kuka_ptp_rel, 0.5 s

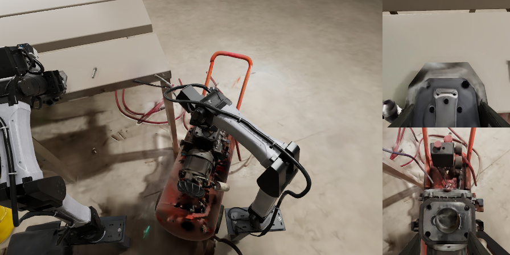R joints 41 97 101 -76 27 58, 324 -133 697, 50 -17 -85, -35 -93 -3, 51. L joints 13 94 121 -65 1 0, 407 399 856, 78 16 -61, 21 -98 1, 71. Camera -150 -43 1363, 56 -4 -83, -6 -100 0

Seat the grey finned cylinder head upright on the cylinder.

R: GRIP(50.8)
L: PTP_REL {A1 -2.36, A2 -5.71, A3 -1.69, A4 -8.59, A5 1.71, A6 -4.91}
L: GRIP(29.4)
